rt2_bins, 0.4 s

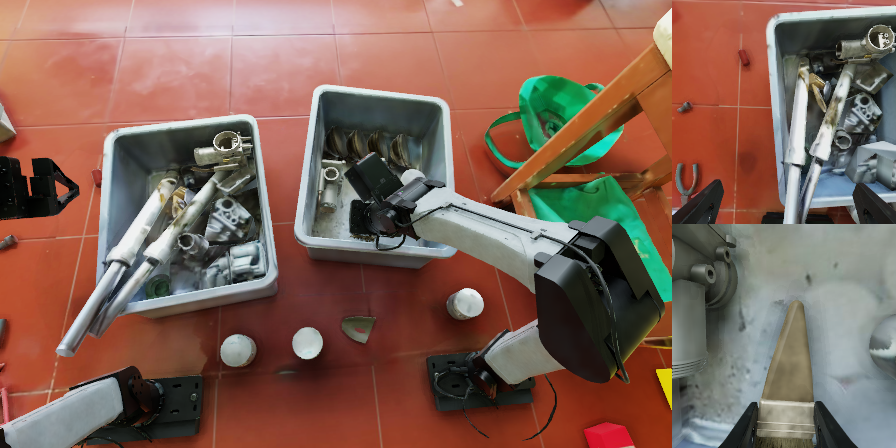R 312 -119 51, 30 10 -95, -9 -99 -13, 42. L 272 357 310, 43 -1 -90, 3 -100 2, 95. Camera 40 -2 719, 38 -7 -92, -8 -100 5

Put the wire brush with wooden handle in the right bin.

0 128 128 129 129 128 128 255 128 128 128 128 128 128 0
